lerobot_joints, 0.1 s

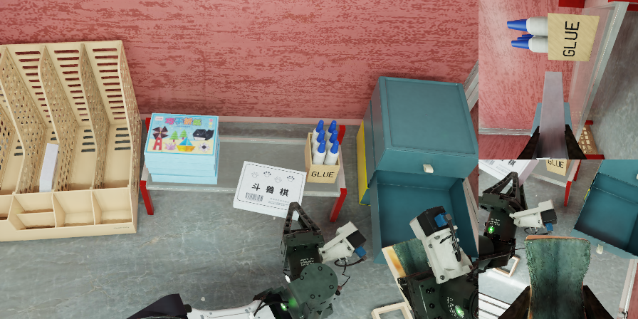R joints -7 59 78 -77 -15 -22, 226 -288 283, 54 18 -83, 34 -94 1, 47. L joints -63 138 94 49 -72 92, 395 -125 174, 99 15 2, 2 -4 -100, 23. Camera -22 -14 925, 58 -1 -82, 2 -100 2
{"right_j1.pos": -6.6, "right_j2.pos": 59.3, "right_j3.pos": 78.4, "right_j4.pos": -77.2, "right_j5.pos": -14.7, "right_j6.pos": -22.1, "right_grip.pos": 50, "left_j1.pos": -63.3, "left_j2.pos": 138.2, "left_j3.pos": 94.0, "left_j4.pos": 49.1, "left_j5.pos": -71.9, "left_j6.pos": 92.2, "left_grip.pos": 25}

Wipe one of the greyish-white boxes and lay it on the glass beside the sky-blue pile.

{"right_j1.pos": -6.9, "right_j2.pos": 58.9, "right_j3.pos": 78.4, "right_j4.pos": -77.8, "right_j5.pos": -14.7, "right_j6.pos": -21.3, "right_grip.pos": 45, "left_j1.pos": -60.0, "left_j2.pos": 142.0, "left_j3.pos": 99.6, "left_j4.pos": 42.9, "left_j5.pos": -72.1, "left_j6.pos": 91.7, "left_grip.pos": 0}
